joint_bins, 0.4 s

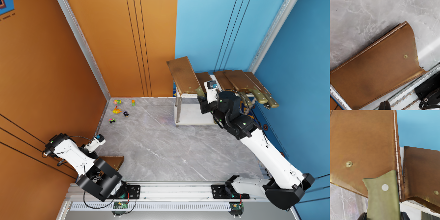R joints 33 71 85 -29 14 0, 349 -129 412, 92 30 -26, 33 -94 7, 35. L joints 58 74 69 -89 17 95, 138 432 167, 22 -21 -95, -60 -80 4, 0. Camera -136 53 891, 64 1 -77, 0 -100 -1

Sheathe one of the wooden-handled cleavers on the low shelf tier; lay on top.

56 154 192 60 88 123 0 128 128 128 128 128 128 0
